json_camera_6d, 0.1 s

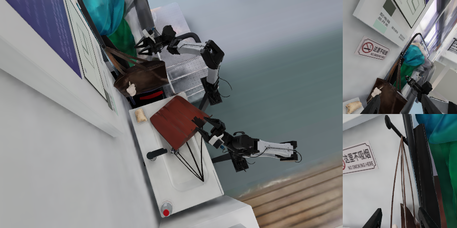R -183 -358 1221, -87 43 -23, -49 -76 42, 51. L 136 45 977, -84 -53 -11, 53 -76 -37, 58. Camera 1438, 0 -26 -97
{"right": {"position": [-0.183, -0.358, 1.221], "rotation": [-0.003, -0.483, -0.876, -0.489, -0.763, 0.422], "gripper": 0.051}, "left": {"position": [0.136, 0.045, 0.977], "rotation": [-0.108, 0.367, -0.924, 0.530, -0.765, -0.366], "gripper": 0.058}}

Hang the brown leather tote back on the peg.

{"right": {"position": [-0.184, -0.357, 1.227], "rotation": [-0.029, -0.498, -0.867, -0.483, -0.752, 0.449], "gripper": 0.052}, "left": {"position": [0.136, 0.044, 0.977], "rotation": [-0.107, 0.368, -0.924, 0.530, -0.765, -0.366], "gripper": 0.058}}
